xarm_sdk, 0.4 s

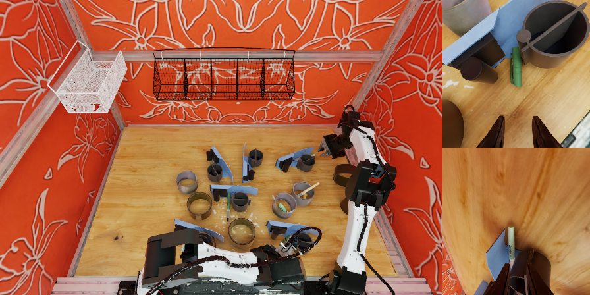R 528 -380 69, 29 25 -92, -89 -27 -36, 19. L 104 -119 42, 50 -36 -79, -72 -68 -14, 31. Camera -126 68 894, 64 0 -77, 0 -100 0
right.set_servo_cartesian([528.5, -379.9, 69.0, -158.7, 8.4, -69.7])
right.set_gripper_position(176)
left.set_servo_cartesian([104.1, -119.4, 42.4, -169.6, -37.0, -52.8])
left.set_gripper_position(280)

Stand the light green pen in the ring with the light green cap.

right.set_servo_cartesian([537.5, -378.3, 70.4, -156.5, 8.6, -69.8])
right.set_gripper_position(167)
left.set_servo_cartesian([115.6, -134.5, 56.0, -169.3, -41.6, -51.7])
left.set_gripper_position(283)
